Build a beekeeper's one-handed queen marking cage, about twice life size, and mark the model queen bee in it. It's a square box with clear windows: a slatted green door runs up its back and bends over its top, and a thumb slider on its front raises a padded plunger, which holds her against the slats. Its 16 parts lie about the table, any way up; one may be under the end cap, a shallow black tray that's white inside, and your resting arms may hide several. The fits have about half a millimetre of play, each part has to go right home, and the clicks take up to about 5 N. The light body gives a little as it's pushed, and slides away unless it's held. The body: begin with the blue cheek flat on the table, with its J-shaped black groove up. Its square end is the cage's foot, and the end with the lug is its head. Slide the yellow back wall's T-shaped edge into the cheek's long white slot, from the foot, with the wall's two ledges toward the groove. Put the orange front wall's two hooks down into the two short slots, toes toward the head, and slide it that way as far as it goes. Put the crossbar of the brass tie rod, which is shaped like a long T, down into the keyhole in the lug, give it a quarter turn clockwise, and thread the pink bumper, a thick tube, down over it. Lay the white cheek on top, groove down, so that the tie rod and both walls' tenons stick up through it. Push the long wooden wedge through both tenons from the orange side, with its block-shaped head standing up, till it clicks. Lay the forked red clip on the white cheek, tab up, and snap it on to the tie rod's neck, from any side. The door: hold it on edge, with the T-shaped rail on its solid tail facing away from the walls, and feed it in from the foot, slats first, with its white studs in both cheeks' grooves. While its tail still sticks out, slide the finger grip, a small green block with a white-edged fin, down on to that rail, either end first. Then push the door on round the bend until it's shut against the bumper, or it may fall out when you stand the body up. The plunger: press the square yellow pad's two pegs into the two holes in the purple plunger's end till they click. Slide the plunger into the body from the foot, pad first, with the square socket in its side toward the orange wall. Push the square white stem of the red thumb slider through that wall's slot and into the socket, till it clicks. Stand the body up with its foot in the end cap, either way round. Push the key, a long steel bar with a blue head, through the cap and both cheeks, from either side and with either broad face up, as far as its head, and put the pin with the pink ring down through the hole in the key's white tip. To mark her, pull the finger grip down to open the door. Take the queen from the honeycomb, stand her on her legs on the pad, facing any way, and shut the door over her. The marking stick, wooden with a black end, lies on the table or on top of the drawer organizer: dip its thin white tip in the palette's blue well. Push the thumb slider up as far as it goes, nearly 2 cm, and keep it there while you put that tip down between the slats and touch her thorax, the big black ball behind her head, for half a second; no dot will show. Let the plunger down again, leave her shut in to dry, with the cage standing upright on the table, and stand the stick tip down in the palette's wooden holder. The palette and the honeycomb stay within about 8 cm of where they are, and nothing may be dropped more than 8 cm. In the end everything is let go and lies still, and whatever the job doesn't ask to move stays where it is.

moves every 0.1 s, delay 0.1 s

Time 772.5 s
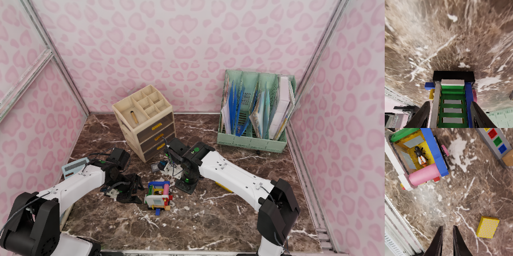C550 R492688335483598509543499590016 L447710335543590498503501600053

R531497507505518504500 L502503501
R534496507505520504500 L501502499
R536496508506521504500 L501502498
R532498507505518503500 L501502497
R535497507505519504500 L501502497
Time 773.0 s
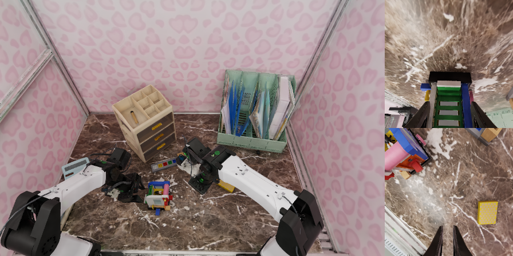C550 R506687336482597515562499579016 L447711336543590499501500600053

R536497507506521504500 L501502498
R533500506504518503500 L500502498
R533498506505518503500 L500502498
R531498506505518503500
R533500505504518503500
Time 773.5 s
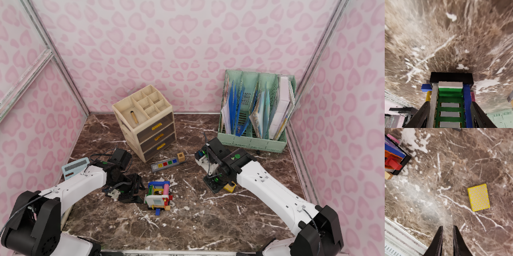C550 R518687338483596522577499564016 L447711335542591499501501600053

R523499504504513502500
R519499504504511502500
R517501503504510501500
R519501503503510501500
R517500503504510501500
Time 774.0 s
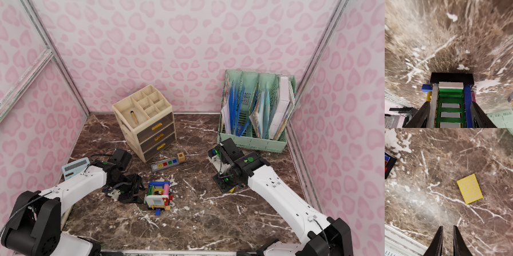C550 R527686338484595525585500553016 L447711335542591499501501600053

R514500504504509501500
R513501502503508501500
R513501503503508501500
R514500503503508501500
R512500502503507501500
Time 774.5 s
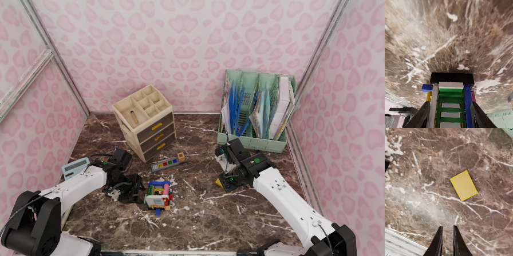C550 R531686339485595527589501546016 L447711335542591499501501600053

R508500502503505501500
R505501501503504500500
R504501501503503500500
R504501501503503500500
R503501501503503500500
